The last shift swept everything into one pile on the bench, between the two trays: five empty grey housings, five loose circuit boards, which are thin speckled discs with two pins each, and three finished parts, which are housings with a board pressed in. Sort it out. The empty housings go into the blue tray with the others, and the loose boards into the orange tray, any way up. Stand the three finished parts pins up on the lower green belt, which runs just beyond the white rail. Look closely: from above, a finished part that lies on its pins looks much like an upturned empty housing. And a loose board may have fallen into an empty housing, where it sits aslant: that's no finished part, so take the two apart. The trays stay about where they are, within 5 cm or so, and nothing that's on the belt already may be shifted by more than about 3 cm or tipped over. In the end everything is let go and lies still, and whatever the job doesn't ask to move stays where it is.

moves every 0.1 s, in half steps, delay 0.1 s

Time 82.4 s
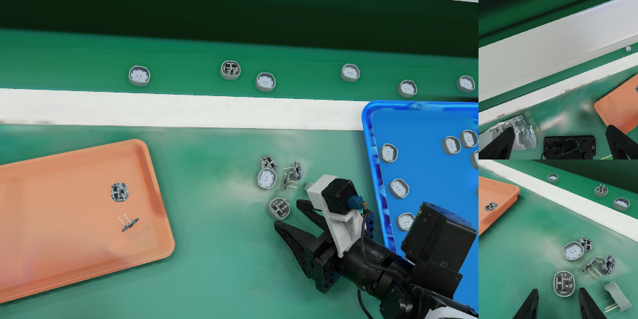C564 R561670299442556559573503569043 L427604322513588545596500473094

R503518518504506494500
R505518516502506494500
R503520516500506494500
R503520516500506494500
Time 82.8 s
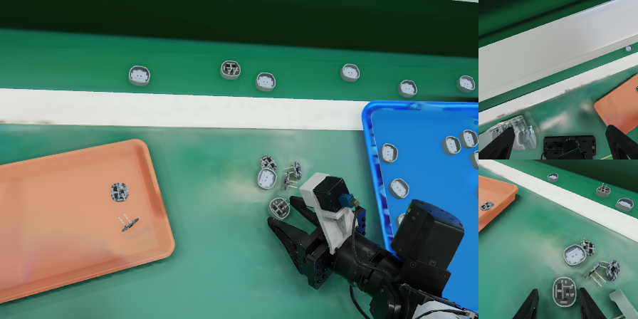C564 R560672301442555560573502569043 L427604322513588545596500473094

R505516512500504494500
R508512507500506494500
R510508505500506494500
R510510503498504494500
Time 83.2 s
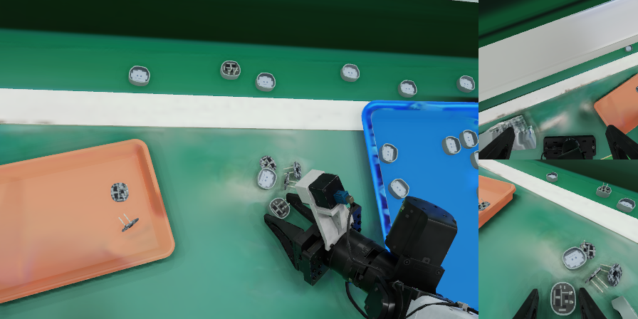C564 R559673302442555560573502568043 L427604322513588545596500473094

R508510501498504494500
R508510501498504494500
R508510501498504496500
R506508502
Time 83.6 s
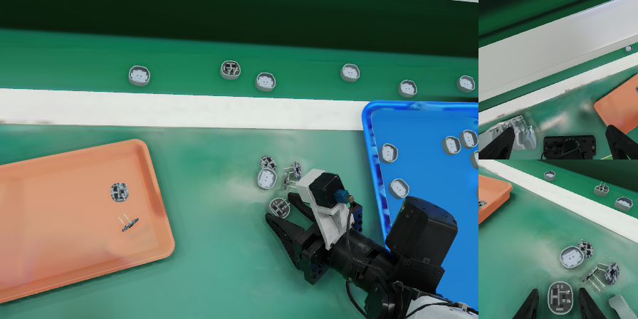C564 R560674302444556561574501567043 L427604322513588545596500473094

R502506500
hold
hold
hold
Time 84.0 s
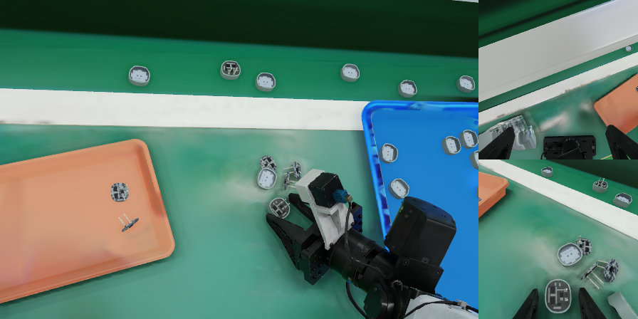C564 R561674302445557561574501567043 L427604322513588545596500473094

hold
R500498500500500500474
R500500500500500500474
R500500500500500500486
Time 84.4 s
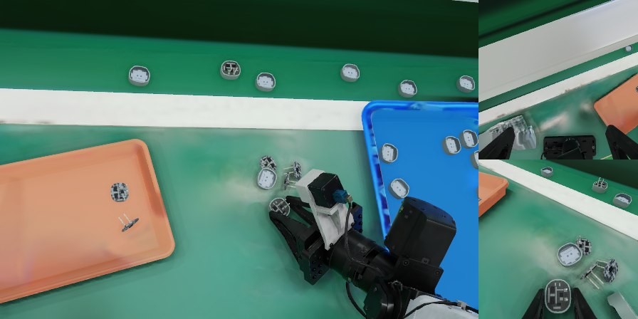C564 R561674302445556561574500567026 L427604322513588545596500473094

R500498500500500500492
R500498500500500500492
R500500500500500500492
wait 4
R502494498
R504488496
R511474489
R517462483
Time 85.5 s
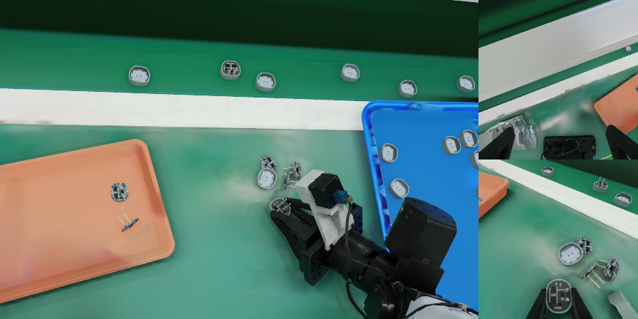C564 R561673302445557561575501567026 L427604322513588545596500473094

R522454469496502502490
R519448457492504504490
R522446467494508504490
R523448481494512504490
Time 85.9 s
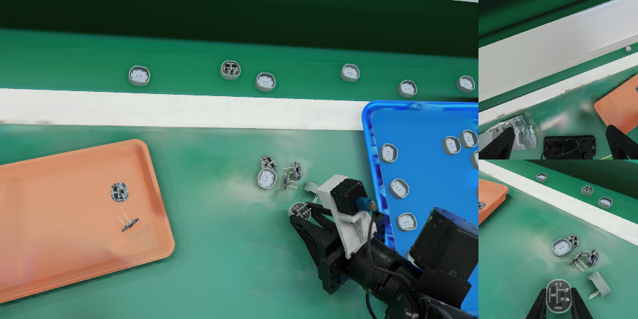C564 R566665298450557565579498562025 L427604322513588545596500473094

R523454521502516502490
R525454555510520499490
R525462585512524499490
R523462607516526497490
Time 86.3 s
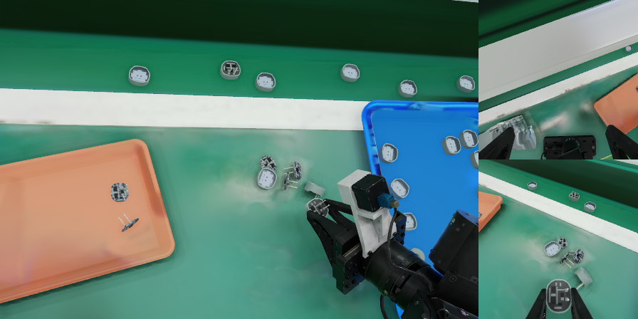C564 R569661301455557569583498556025 L427604322513588545596500473094

R522466623516528499490
R522466631518530499490
R523468643518532501490
R521470651518534501490
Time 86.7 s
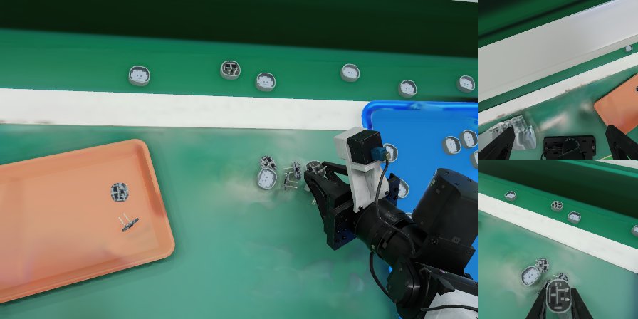C564 R569662314461557572587498549025 L427604322513588545596500473094

R518474657518534501490
R516476655518532503490
R511490642514526503490
R506504628510520503490
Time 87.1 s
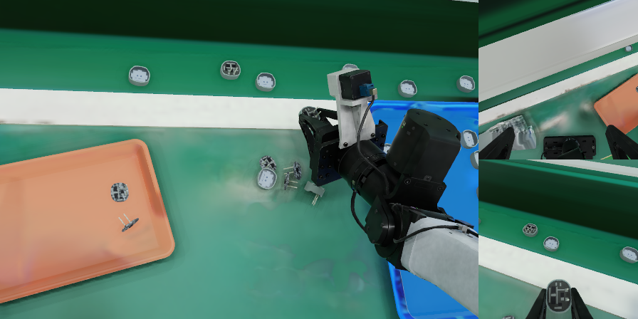C564 R569664338470555578593498537025 L427604322513588545596500473094

R502526596502512502490
R499542572496504500490
R501540550
R502536540498502498490
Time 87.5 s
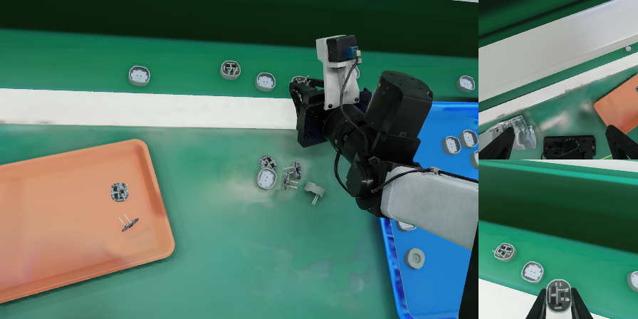C564 R568671348472558577594500534025 L427604322513588545596500473094

R502524532500502498490
R502512532
R502502528
R501500520
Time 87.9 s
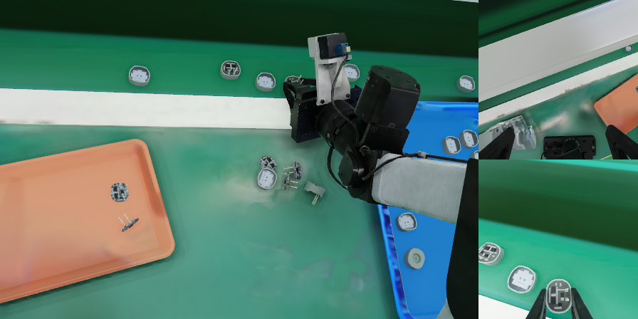C564 R568676352472559575594501534025 L427604322513588545596500473094

R503500516
R503500514
R503498514
R503498514
R503498512
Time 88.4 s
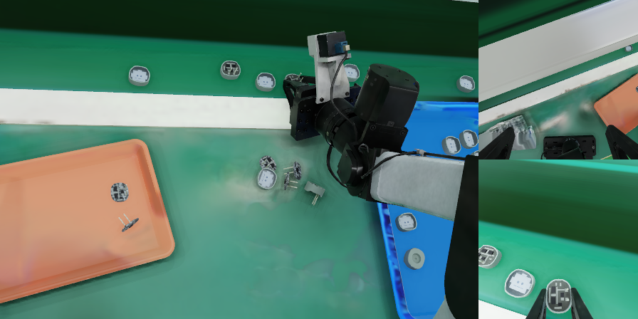C564 R568676353473559576594501533025 L427604322513588545596500473094

R500498508
R500498506
R500498504
hold
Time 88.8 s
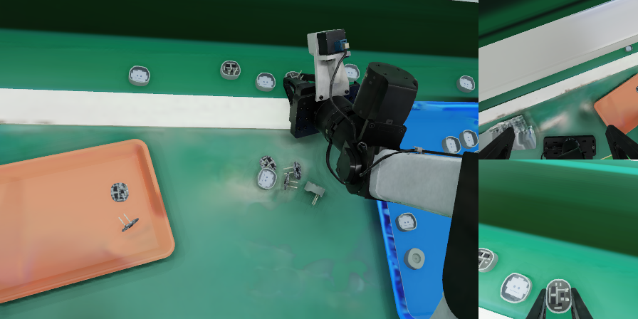C564 R569676353473559576594500533025 L427604322513588545596500473094

hold
hold
R500498500500498502514
R500498500500498502512
R500498500500498502509
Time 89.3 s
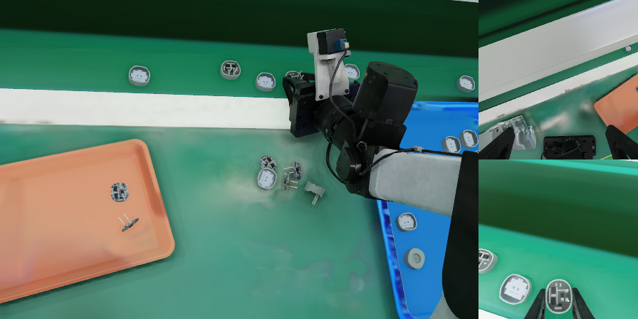C564 R569676354473559576594500533032 L427604322513588545596500473094

hold
hold
hold
hold
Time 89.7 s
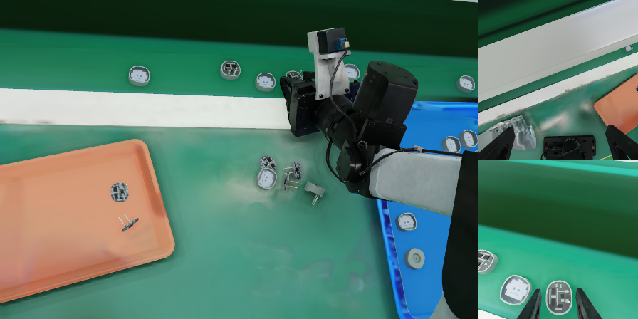C564 R568676354473558576594500534037 L427604322513588545596500473094

hold
hold
hold
hold
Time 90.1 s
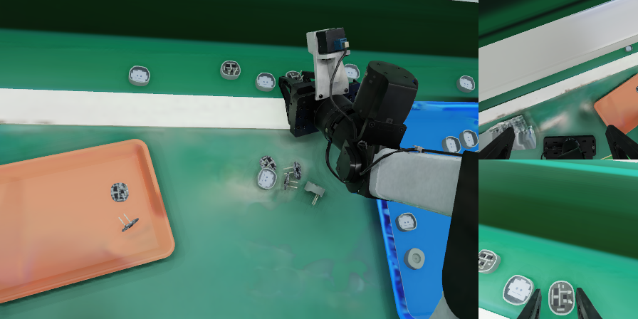C564 R568676354472558576594501534037 L427604322513588545596500473094

hold
R504492496
R505484492
R507476486496502498500
R507464482494502498500
R506468468484506499500
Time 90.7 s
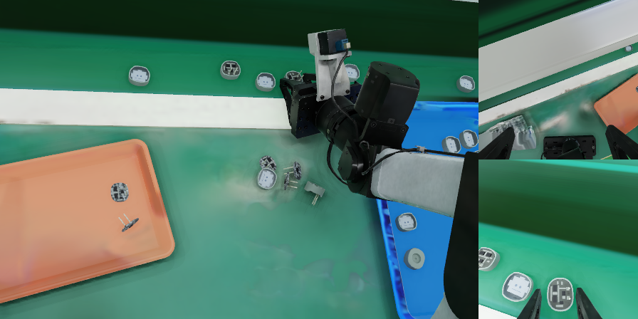C564 R568675352472560575594502534037 L427604322513588545596500473094

R507476459474510500500
R506494434456518499500
R504510412438526498500
R497506396430532494500
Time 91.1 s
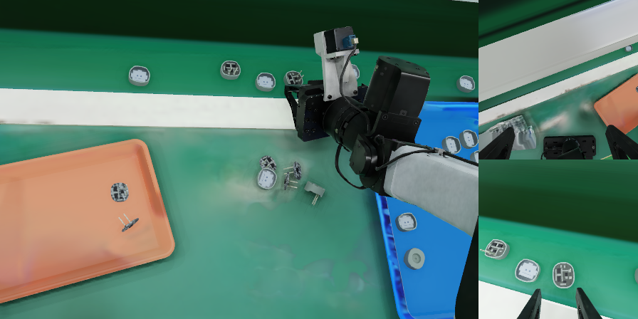C564 R569673346475571566596508528037 L427604322513588545596500473094

R487500387428534495500
R483494381427536491500
R484492377427538489500
R486488377427540485500
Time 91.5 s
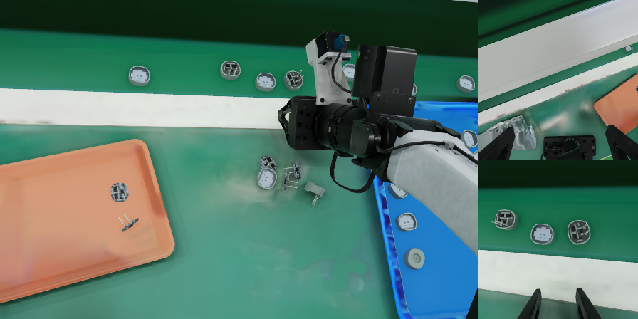C564 R564672333483589542598513512037 L427604322513588545596500473094

R484482375429540482500
R485480383435538482500
R487480391441536482500
R490488408449530481500
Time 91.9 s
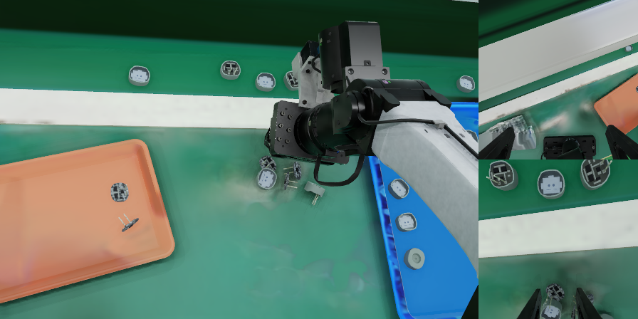C564 R558668321491598518599511494037 L427604322513588545596500473094

R493496422455524481500
R496502442467516484500
R501502456475508486500
R508500467485504489500
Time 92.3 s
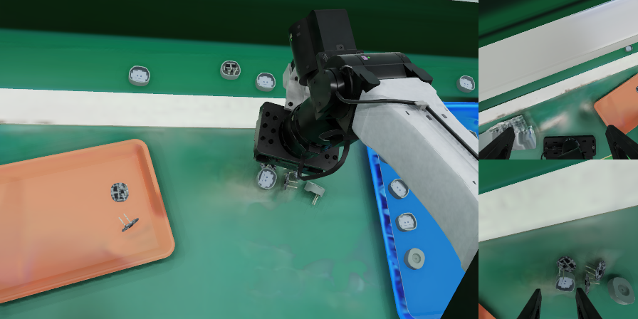C564 R555667316495600504599506484037 L427604322513588545596500473094

R510500475489502489500
R511500477491502491500
R511500479491500491500
R511500479491500491500
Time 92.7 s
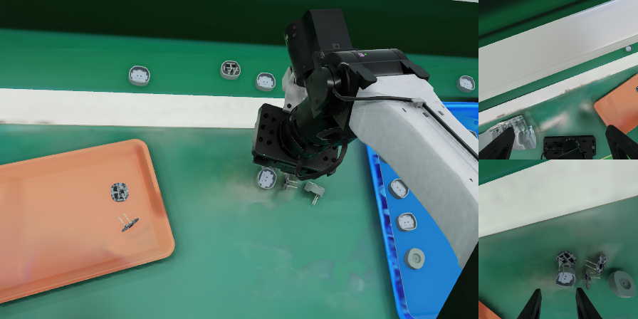C564 R555667315495600503598505483037 L427604322513588545596500473094

R511500481493500490500
R509500483494500492500
R505500490496500494500
R504500494
